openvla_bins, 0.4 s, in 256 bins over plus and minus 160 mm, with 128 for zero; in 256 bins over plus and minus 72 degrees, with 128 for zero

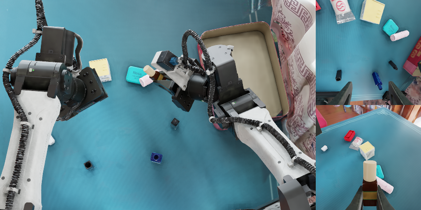R 6 -59 959, -78 -20 59, 42 -87 26, 18. L -143 -15 912, 25 12 96, 86 -48 -17, 55. Camera 1058, 0 -23 -97

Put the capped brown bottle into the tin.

193 111 120 106 166 158 15 81 193 161 133 103 121 150
